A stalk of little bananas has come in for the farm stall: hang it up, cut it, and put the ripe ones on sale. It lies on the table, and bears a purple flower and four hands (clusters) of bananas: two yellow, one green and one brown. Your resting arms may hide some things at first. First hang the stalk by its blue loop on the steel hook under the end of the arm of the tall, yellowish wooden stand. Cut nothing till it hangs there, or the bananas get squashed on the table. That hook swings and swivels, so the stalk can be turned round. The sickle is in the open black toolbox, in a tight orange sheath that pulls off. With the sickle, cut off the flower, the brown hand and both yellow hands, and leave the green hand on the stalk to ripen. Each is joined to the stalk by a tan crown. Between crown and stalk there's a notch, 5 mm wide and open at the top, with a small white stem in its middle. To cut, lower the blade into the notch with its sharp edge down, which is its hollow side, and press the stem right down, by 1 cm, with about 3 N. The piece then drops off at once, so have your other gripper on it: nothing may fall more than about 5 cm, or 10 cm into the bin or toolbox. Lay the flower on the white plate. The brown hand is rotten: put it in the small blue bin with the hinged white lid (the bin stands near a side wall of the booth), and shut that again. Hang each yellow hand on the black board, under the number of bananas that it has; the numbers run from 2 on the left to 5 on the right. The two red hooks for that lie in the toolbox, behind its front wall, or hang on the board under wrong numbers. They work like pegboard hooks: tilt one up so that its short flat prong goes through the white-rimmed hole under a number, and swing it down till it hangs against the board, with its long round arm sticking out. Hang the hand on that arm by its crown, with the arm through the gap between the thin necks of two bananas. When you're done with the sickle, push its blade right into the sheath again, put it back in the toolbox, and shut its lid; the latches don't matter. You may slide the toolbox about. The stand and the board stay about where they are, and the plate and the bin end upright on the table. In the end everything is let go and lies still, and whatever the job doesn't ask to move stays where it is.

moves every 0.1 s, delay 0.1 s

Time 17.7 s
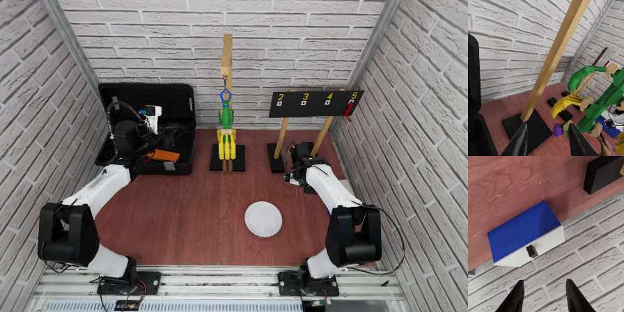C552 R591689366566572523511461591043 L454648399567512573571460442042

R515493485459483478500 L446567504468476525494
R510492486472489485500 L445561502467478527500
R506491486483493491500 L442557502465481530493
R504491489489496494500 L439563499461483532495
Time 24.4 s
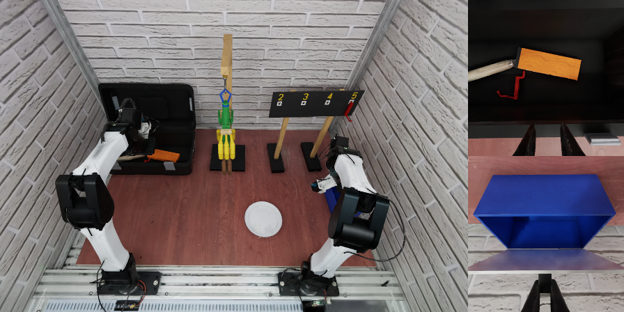C552 R617691365554584503496499600012 L415686401499589545600501501026

R507490501500508525500
R506493501501509524500
R504495501502509522500
R502497501502507519500
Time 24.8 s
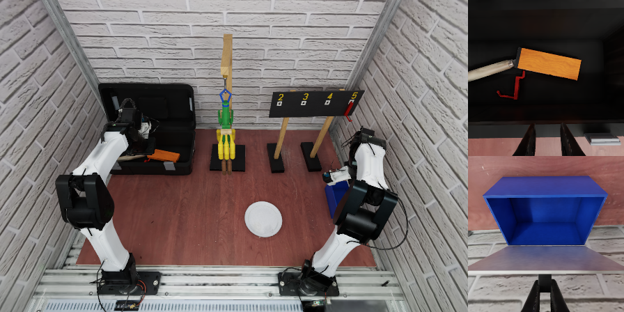C552 R622688365533594498505500600012 L415686401499589545600501501026

R500498501502506517500
R500499501502506516500
R500500501503506516500
R500500502503506516500
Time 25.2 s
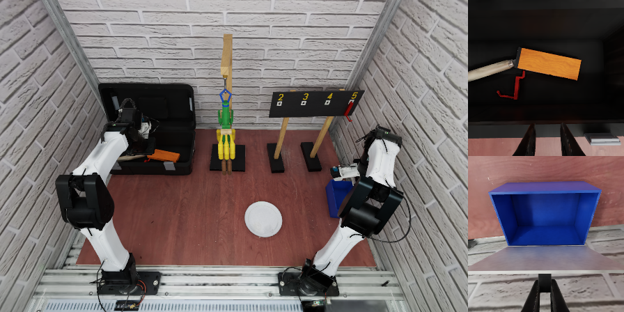C552 R625687365518598498511500599012 L415686401499589545600501501026

R498501502502504512500
R495502502501503509500
R494503502501502506500
R493503502501501505500
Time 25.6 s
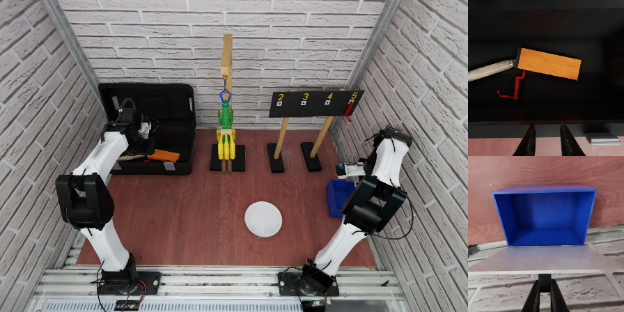C552 R626686365510599499515500599012 L415686401499589545600501501026

R493503503501501505500
R493503502501501505500
R493503502501501505500
R494503502500501504500
R494502502500501503500
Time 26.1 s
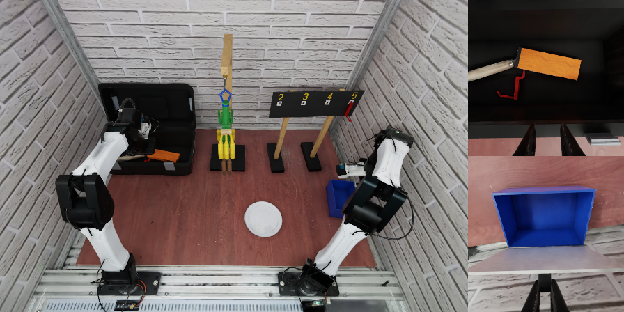C552 R626686365509600499515499599012 L415686401499589545600501501026

R495502501
R496502501
R497502501
R497502501
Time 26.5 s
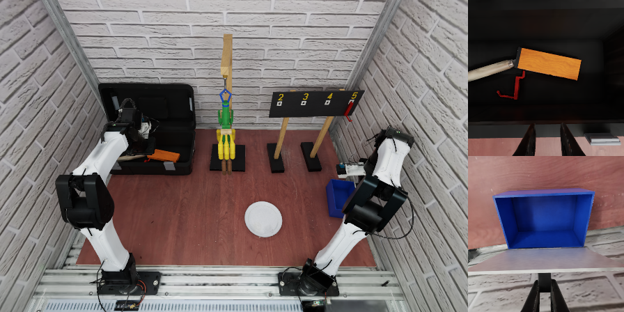C552 R626686365507600500516499599012 L415686401499589545600501501026

R498502501
R498501500
R499501500
hold
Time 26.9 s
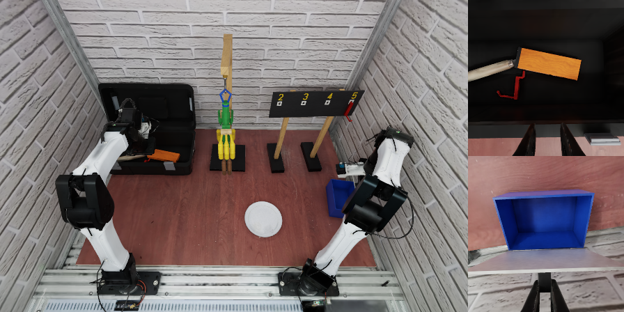C552 R625686365506600500517499599012 L415686401499589545600501501026

hold
R500501500500499500518
R500501500500499500518
R503499499500500498510
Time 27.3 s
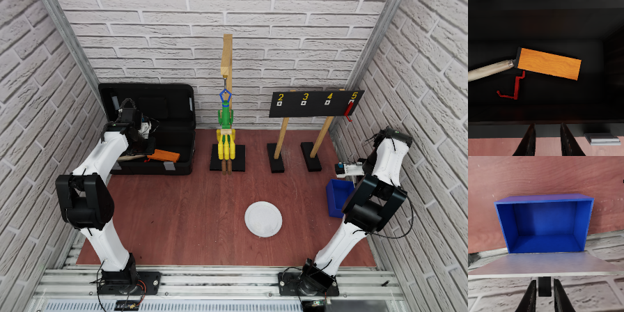C552 R624688365504600499517500599024 L415686401499589545600501501026

R508495498500500496500
R508494498500500496500
R508494498501500496500
R508479499499499486500
R507464500497497477500
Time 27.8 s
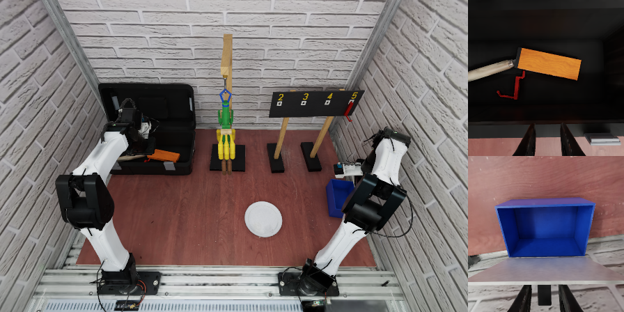C552 R623688365504600498516501599029 L415686401499589545600501501026

R496459502497498468500
R483458503497498464500
R475465500497501462500
R475474500497503461500
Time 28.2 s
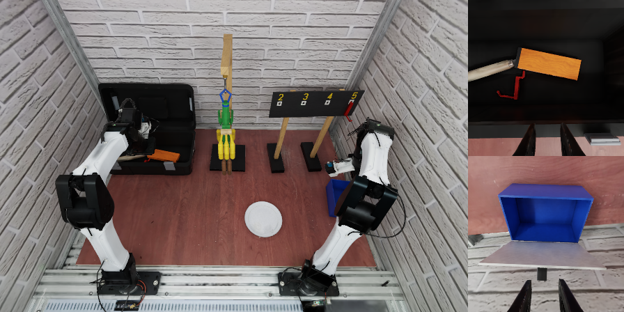C552 R618680367530595494510503600029 L415686401499589545600501501026

R486488495513515474500
R495495489530525486500
R502496488545531498500
R502492499554532503500
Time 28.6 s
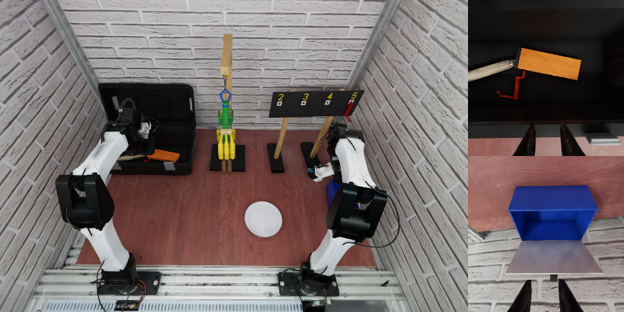C552 R609681362548587496518495598029 L415686401499589545600501501026

R498496516557530508500
R495501526558528512500
R495499536559526515500
R496492541561524517500
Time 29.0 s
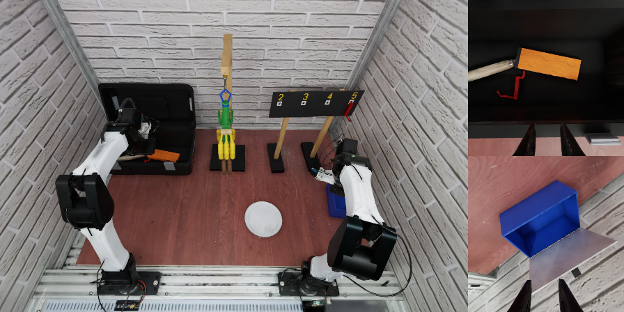C552 R607685358544587521548457576029 L415686401499589545600501501026

R498479548562521519500
R499470552564519521500
R501458557564516523500
R501450558565513524500
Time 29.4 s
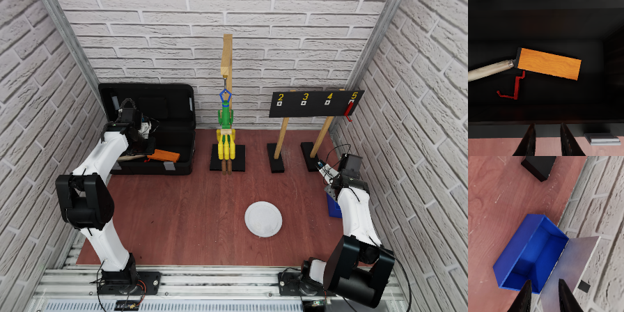C552 R605688366538577552572440536029 L415686401499589545600501501026

R502436560565508525500
R502425560566504525500
R504411560566499525505
R504406559565494525505
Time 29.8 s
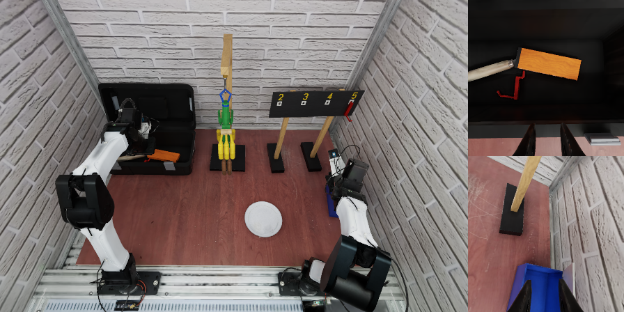C552 R606680380530551581589454497030 L415686401499589545600501501026

R505404556563487525500
R505401553562481524500
R508403551560475521500
R508402549559471516500
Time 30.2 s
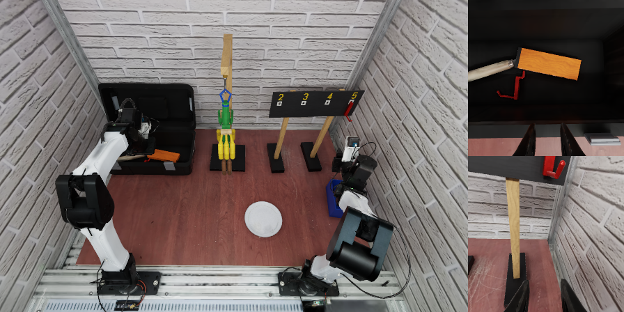C552 R610667399516514598598488486034 L415686401499589545600501501026

R500416527547476507500
R490432505533483501500
R484443490523490496500
R489453490517494495500
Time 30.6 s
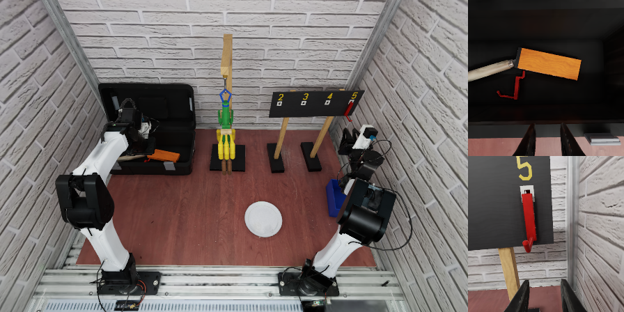C552 R613655411499482598600507502034 L415686401499589545600501501026

R493463492513497495500
R495467493511498495500
R497472493509500495500
R498479494507500496500
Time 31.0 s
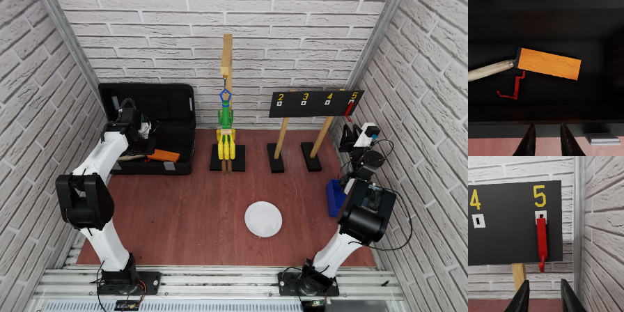C552 R611649410495474596600505507034 L415686401499589545600501501026

R499486495505501497500
R500491497503501498500
R500496499
hold
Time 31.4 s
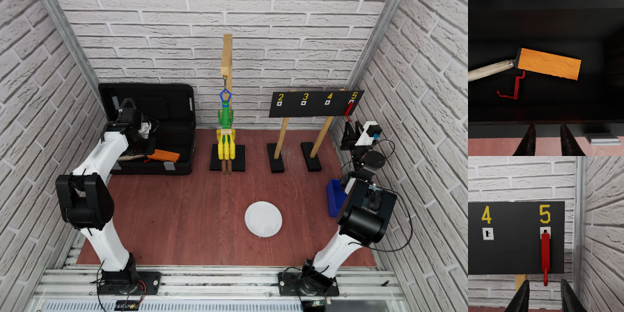C552 R611644409494469595600502507034 L415686401499589545600501501026

hold
R502502501
R502502501
R502502501
R502502501
R501503501
R501503501
R501503501
R501503501
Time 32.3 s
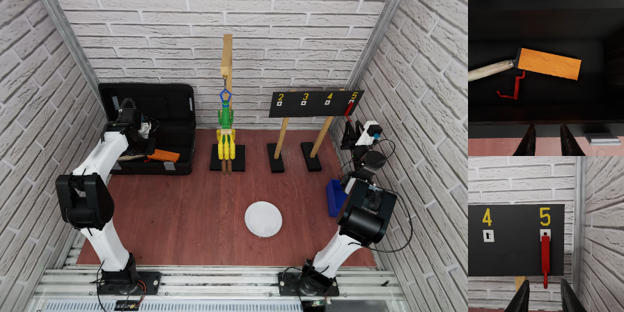C552 R611644409494468595600502507034 L415686401499589545600501501026

R501503501
R500502501
hold
hold
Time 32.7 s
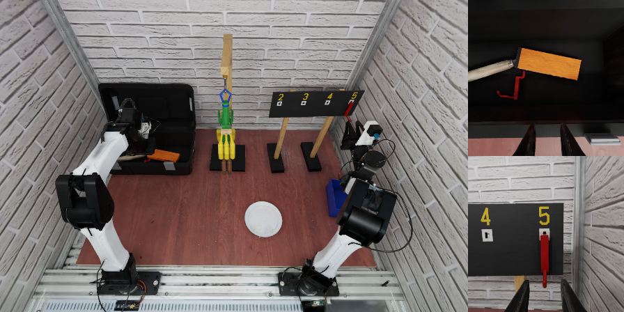C552 R611644409494469595600502506034 L415686401499589545600501501026

R499502509503500500500
R498502518507500500500
R500503517507500500500
R498509519507499501500
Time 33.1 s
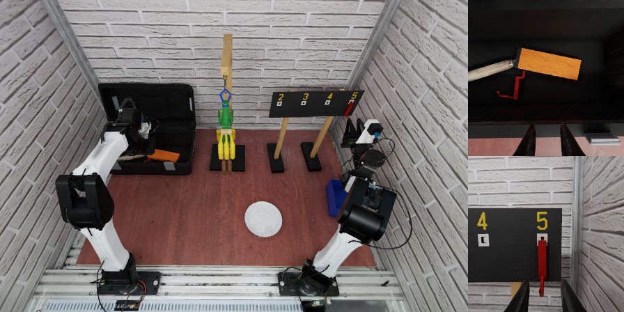C552 R612643411495465594600501505034 L415686401499589545600501501026

R498507516507499501500
R498503516508499501500
R497503515505499501500
R497504512503499502500
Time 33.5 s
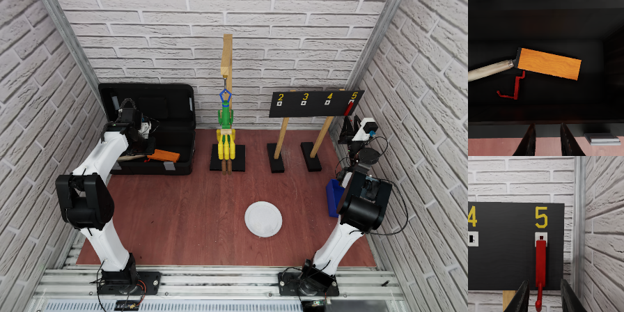C552 R612644416495460591600499505034 L415686401499589545600501501026

R497505511
R498508512
R498511513
R498513514
